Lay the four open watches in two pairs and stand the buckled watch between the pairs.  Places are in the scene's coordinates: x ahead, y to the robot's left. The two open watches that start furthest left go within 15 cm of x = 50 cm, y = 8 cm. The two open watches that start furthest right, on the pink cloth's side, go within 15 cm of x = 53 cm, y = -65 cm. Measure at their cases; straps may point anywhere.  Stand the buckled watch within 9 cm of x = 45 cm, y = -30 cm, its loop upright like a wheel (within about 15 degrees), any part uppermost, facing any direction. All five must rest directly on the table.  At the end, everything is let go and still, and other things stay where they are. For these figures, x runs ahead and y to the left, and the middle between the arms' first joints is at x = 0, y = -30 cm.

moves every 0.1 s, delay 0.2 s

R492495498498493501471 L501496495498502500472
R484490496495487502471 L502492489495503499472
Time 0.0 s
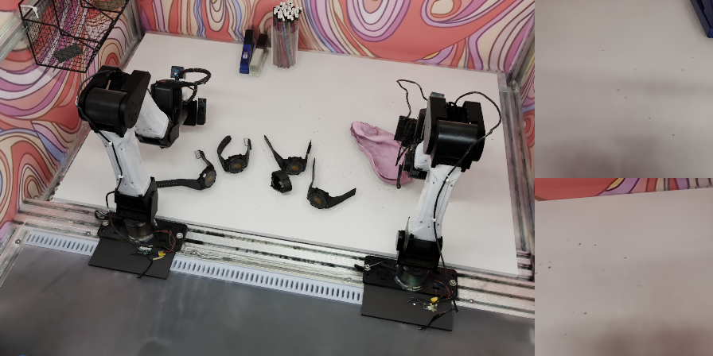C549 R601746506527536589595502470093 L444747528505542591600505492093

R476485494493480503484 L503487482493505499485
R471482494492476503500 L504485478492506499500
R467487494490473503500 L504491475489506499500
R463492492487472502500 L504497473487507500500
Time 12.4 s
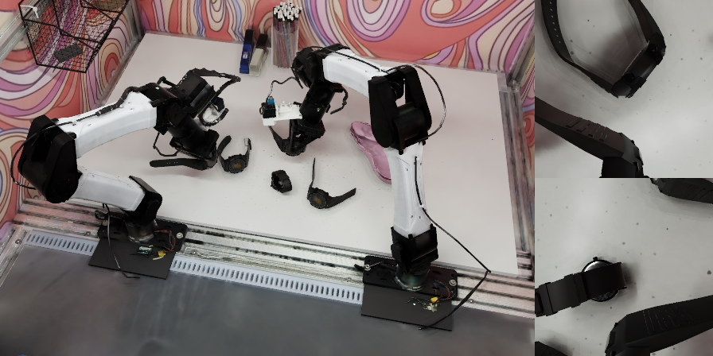C549 R515742478463591479488517598016 L467739470532591526585485449016

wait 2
R509495507500505500490 L498500509500498500490
R518491514500510500490 L495500517500496500490
R527485520500514500490 L492500525500494500490
R534480525501517500490 L493501529501494500490
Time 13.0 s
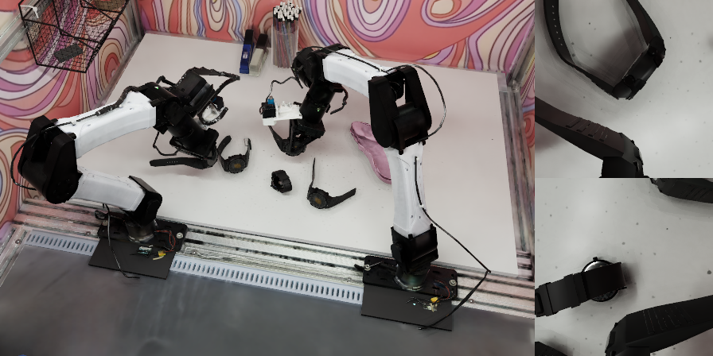C549 R515742479463591480489518598016 L467739471532591526585485450016

R535477525501518500490 L494500531502495500490
R534476523501518500490 L495499532502495499490
R535476522501518500490 L494499534502495499490
R536477522501518500490 L494499534502495499490
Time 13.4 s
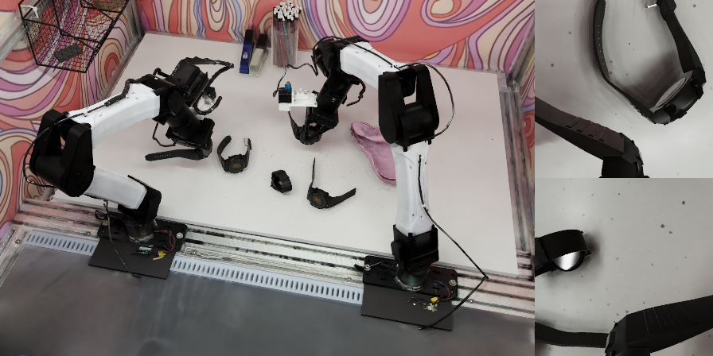C549 R525739487460591486507518598016 L463739479528592528590485460016

R537480522501518500490 L494500534502495499490
R537483523501519500490 L494500533502495499490
R537487523501519500490 L494500533502495499490
R537490524501518499490 L494500533502495500490
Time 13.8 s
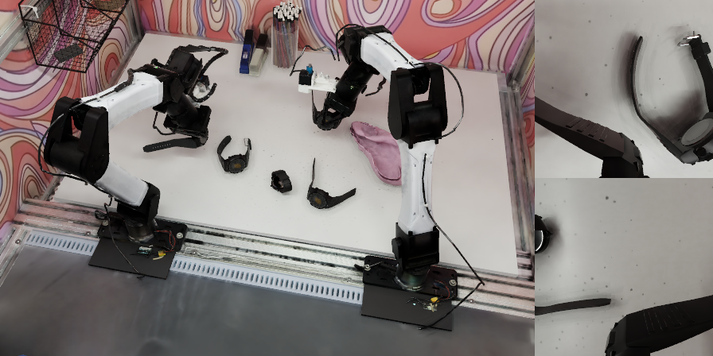C549 R534735494458590493523518596016 L460739488526592531593485467016

R537493525500518499490 L493500534502495500490
R537496526500518499490 L492501534502494500490
R538500525499519499490 L491501534502494500490
R538501525499519499490 L491501534501494500490
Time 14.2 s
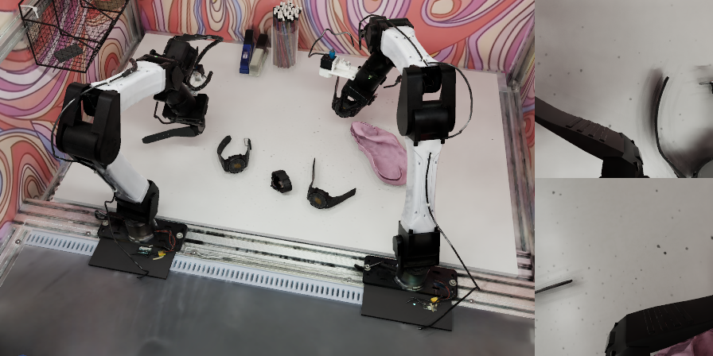C549 R545732502457590503541517590016 L458739498523592533595485474016

R538501527500519498490 L491501534501493500490
R539501528501519498490 L491502534501493500490
R539503528501519498490 L490503533501493500490
R540504529501519498490 L489503533501492500490
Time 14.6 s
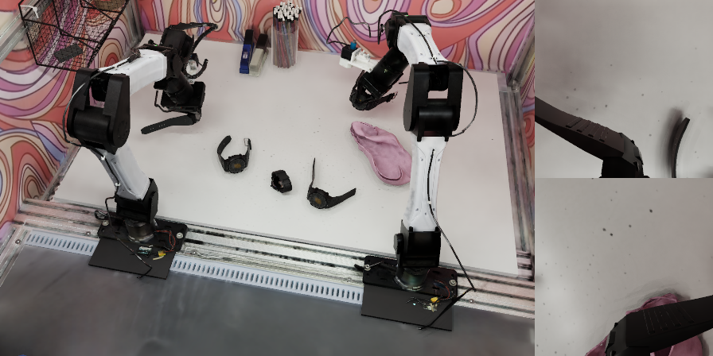C549 R556733510457590510557519580016 L455738508521591535597485482016

R540506530501519498490 L489503534501491500490
R541506530502519497490 L489503534501491500490
R541506529502520497490 L488504534500491500490
R541505530502520497490 L487505533500490501490
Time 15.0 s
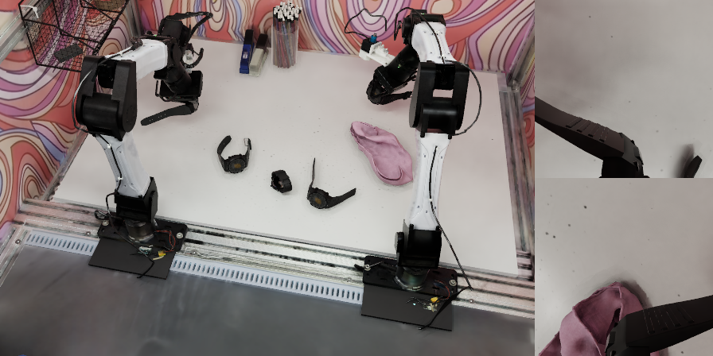C549 R569735519460590517572519566016 L452738519519591537598484489016

R542504531502520497490 L487508532500490501490
R542505531502520497490 L487512531500490501490
R542507529501520497490 L488519527500490501490
R542508528501520498490 L488526524500490501490
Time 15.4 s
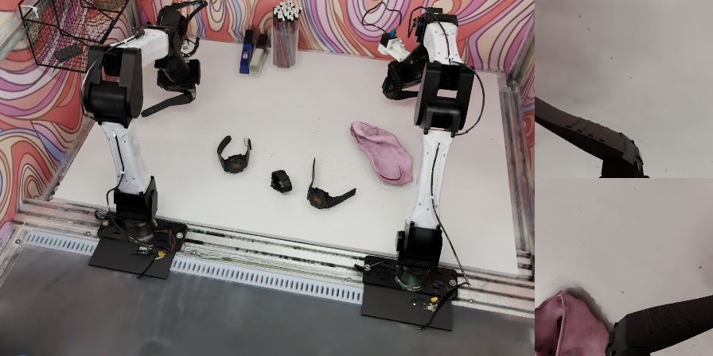C549 R578737526464590523583519553016 L450738528516591539599484497016

R539514529503520497490 L491529520501492501490
R537519528505519496490 L492530518503494501490
R530518524506516496490 L493526514503495501490
R523527517504512496490 L492531506501496502490
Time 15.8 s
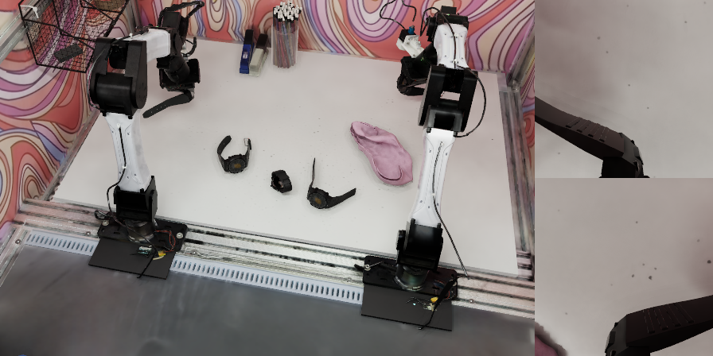C549 R591741536470590531592518535016 L447744535513591540599484505016

R518536509501509497490 L491536501499497502490
R515533505500506497490 L491534498498497502490
R514531503500505497490 L491533496497497502490
R514526503501504497490 L492529496497498502490
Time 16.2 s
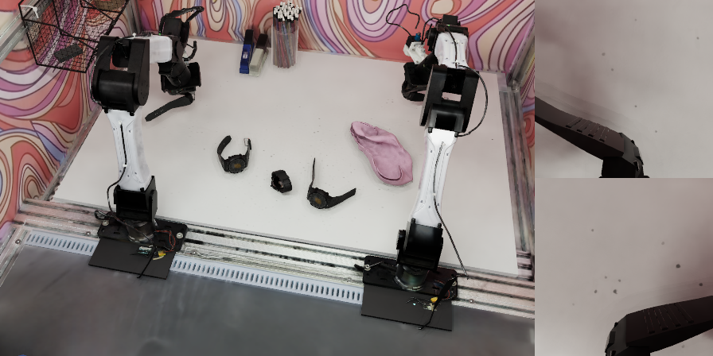C549 R594749539474590534595517525016 L447749538512590542598484507016

R513523502501503497490 L492527496497498502490
R512520501501503497490 L492527494497498502490
R511518501500502497490 L493526493496498502490
R511513501500502497490 L494522493496499502490
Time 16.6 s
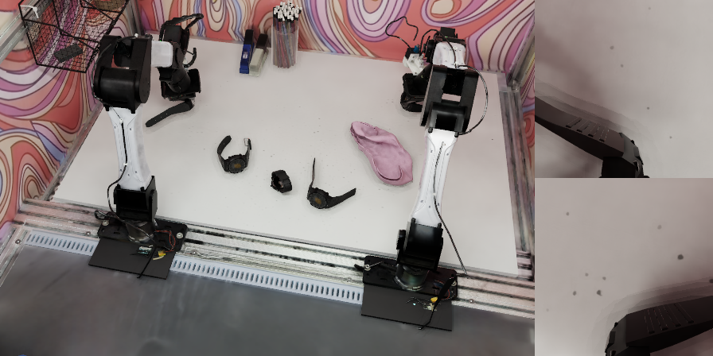C549 R595757538475591533596518523016 L446754538511590542598484508016

R507506502501501497540 L497515495497499502540
R504501503502501498540 L500509496499500501540
R504499503502501498531 L500505496499500501531
R505496501 L499503495
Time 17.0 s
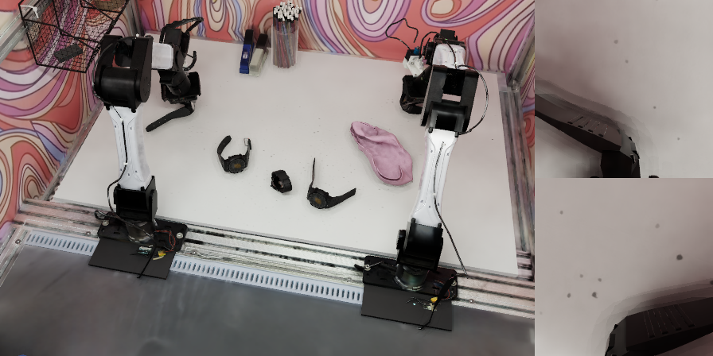C549 R595758538475591534596518523038 L446756537511590541598484508039

R506497500 L498503495
R506497500 L498503495
R506497500 L498503495
R506497500 L498503495
R506497500 L498503495
R505497500 L498503496
R504497500 L498503496
R503497501 L498503496
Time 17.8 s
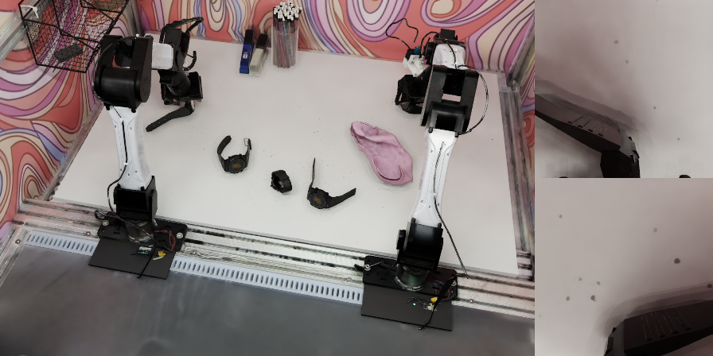C549 R595758539475591534596518523055 L446756537511591541598484508056

R502496501 L499503497
R502495501 L499503497
R501495501 L500502498
R501494501 L500501499
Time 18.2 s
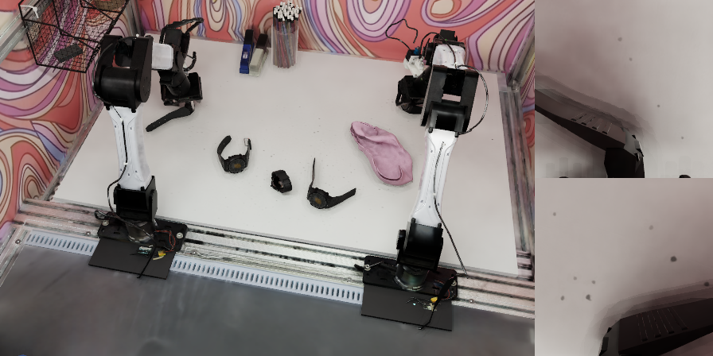C549 R596759538476591534596517522055 L445756537510591541599485509056

R501494501
R501494501
R500496501
hold
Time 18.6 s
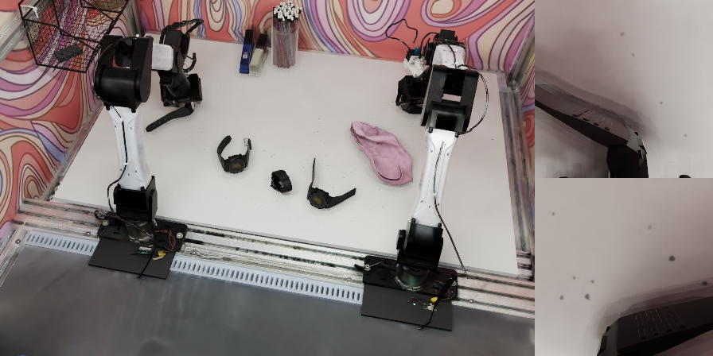C549 R596758538476591534596516522055 L445757536510591540599485509056

hold
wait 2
R502484499500500500508 L498490500500500500509
R505468498500500500508 L497480500500500500509
R504452494500497500505 L496469500500501500500
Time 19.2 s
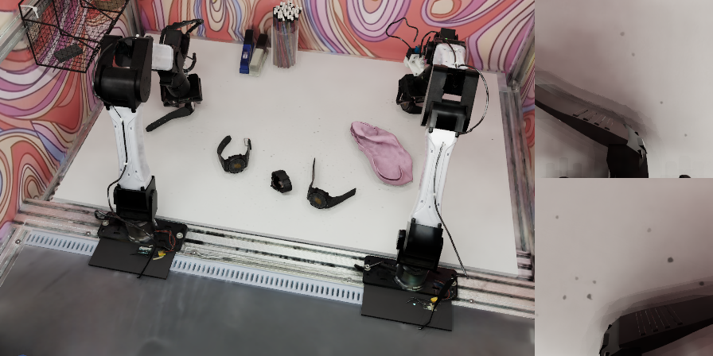C549 R596757539477591535596516522057 L445757536510591540599485509058

R502444490500493500500 L496460503501503499500
R492455476498490500500 L497459502501508499500
R482467465497488501500 L497463497500513499500
R473483457496486502500 L502471488499517500500
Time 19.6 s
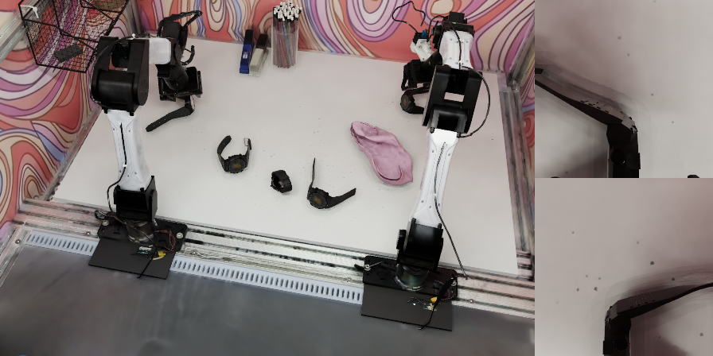C549 R599743539478590538596514524063 L445749536510591540599486508064

R470493457496486502500 L506476482498519500500
R467499462498486502500 L511482477498520500500
R465501466500485502500 L514485476499521499500
R465500468501485502500 L516491475500521499500
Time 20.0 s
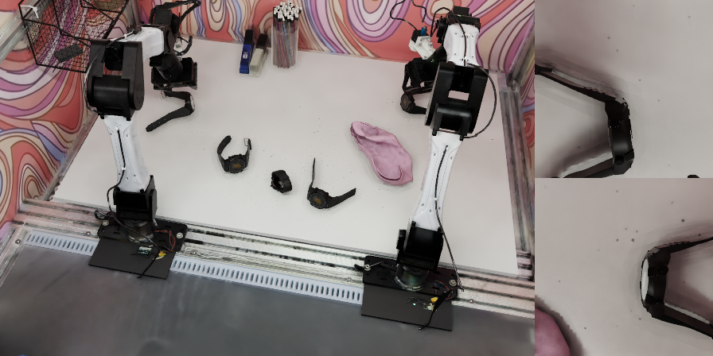C549 R595736527476591533594514530063 L444741533514591539599486498064

R467497470502485502500 L517497472499521499500
R468496470503486502500 L517503470498521499500
R467497469502486502500 L520504471498522499500
R466499467501486502500 L520503472498522499500
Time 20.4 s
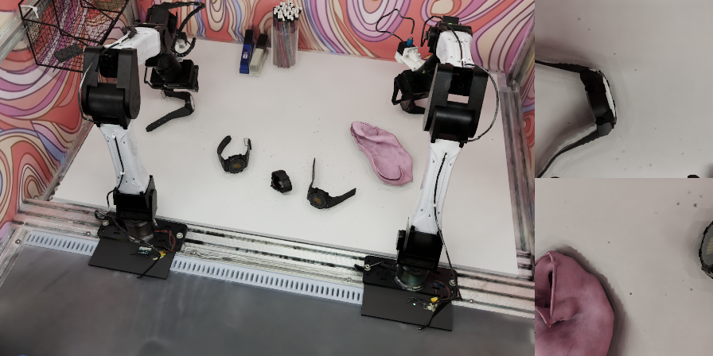C549 R586735515472592528590515541063 L446736527520591537597486482064

R466500467501486502500 L520502472499521498500
R467502466501486502500 L519501471499521498500
R468502466500486503500 L519501470499521498500
R468502466500486503500 L519501471499521498500
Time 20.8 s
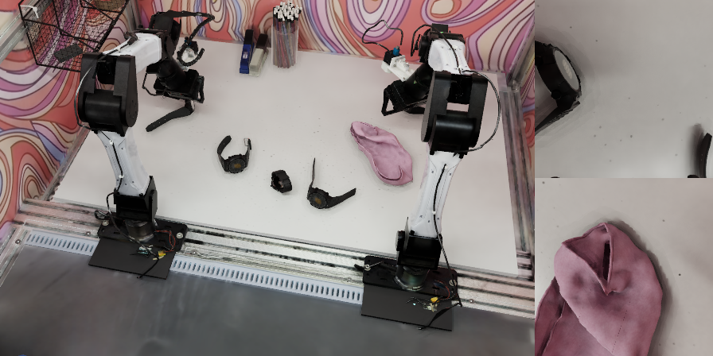C549 R577733502469592525584514552063 L451737517527591531592486462064

R467503466500486503500 L520502471499521498500
R467504464499486503500 L519503471498521498500
R467504464499486503500 L519502470498521498500
R468504464499486503500 L518502470498521498500
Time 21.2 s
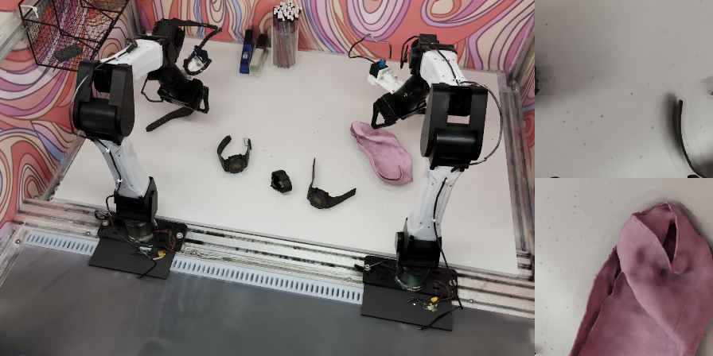C549 R568733491466591522578514561063 L456736509532591527583486447064

R468504463499487502500 L519502469498521498500
R468504463499487502500 L518502469498521498500
R469505463498487502500 L518502469498521498500
R470506463498488502500 L518502469497521498500
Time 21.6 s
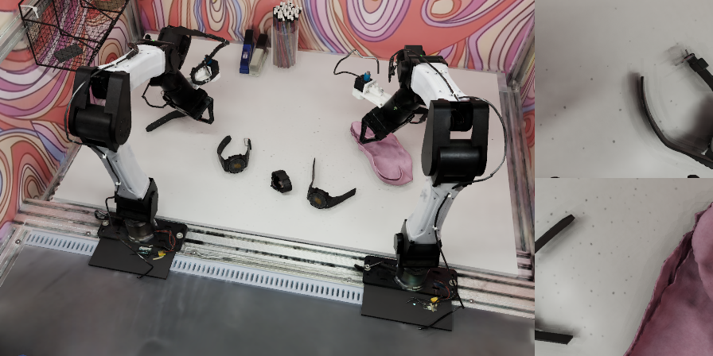C549 R559732479464591519570513570063 L461737501536591520572486432064

R471508462497488502500 L518502468497520498500
R471510461497489502500 L518502468497520498500
R473510465497490502500 L516502469497519498500
R480509474496493501500 L512501477497515498500
